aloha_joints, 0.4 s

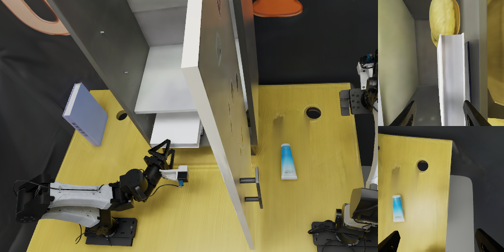R joints -12 78 98 -84 -5 -12, 280 -441 304, 45 1 -89, 2 -100 0, 95. L joints -71 68 20 42 -48 86, 222 143 206, 92 -39 -6, -5 4 -100, 61. Camera -266 -185 1102, 52 24 -82, 8 -97 -23
[-1.242, 1.186, 0.344, 0.738, -0.838, 1.508, 0.65, -0.204, 1.358, 1.705, -1.464, -0.093, -0.201, 1.00]

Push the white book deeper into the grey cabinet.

[-1.084, 1.264, 0.471, 0.699, -0.689, 1.512, 0.66, -0.204, 1.358, 1.705, -1.464, -0.093, -0.201, 1.00]
